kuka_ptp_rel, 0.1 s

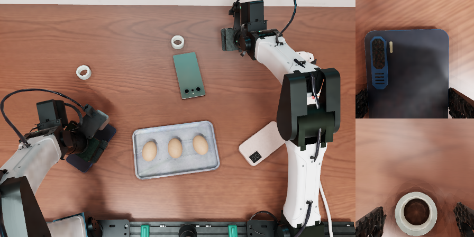R joints 10 141 108 -17 0 0, 610 -159 36, 62 9 -78, 15 -99 0, 69. L joints 14 86 33 -24 15 45, 256 279 15, 27 -18 -94, -54 -84 1, 75. Camera 64 35 785, 32 -1 -95, 0 -100 1

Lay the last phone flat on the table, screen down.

R: PTP_REL {A1 0.02, A2 0.40, A3 0.02, A4 0.33, A5 0.01, A6 0.01}
R: GRIP(68.9)
L: GRIP(69.7)
